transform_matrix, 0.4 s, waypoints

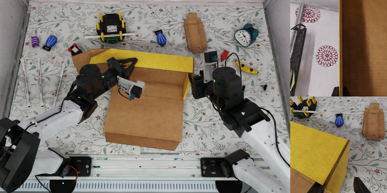R 300 -168 181, 75 30 -60, 29 -95 -11, 42. L 343 43 189, 65 -74 -16, -23 0 -97, 3. Camera -6 11 867, 31 -1 -95, 1 -100 1
right matrix: 0.599 0.287 0.747 0.300 0.087 -0.951 0.296 -0.168 0.796 -0.113 -0.595 0.181; gripper: 0.042
left matrix: -0.723 -0.227 0.652 0.343 -0.671 0.004 -0.742 0.043 0.166 -0.974 -0.156 0.189; gripper: 0.003

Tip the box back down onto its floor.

right matrix: 0.835 0.143 0.531 0.338 0.075 -0.986 0.147 -0.208 0.545 -0.083 -0.835 0.163; gripper: 0.040
left matrix: -0.576 -0.504 0.644 0.379 -0.744 -0.002 -0.668 0.064 0.337 -0.864 -0.374 0.184; gripper: 0.000
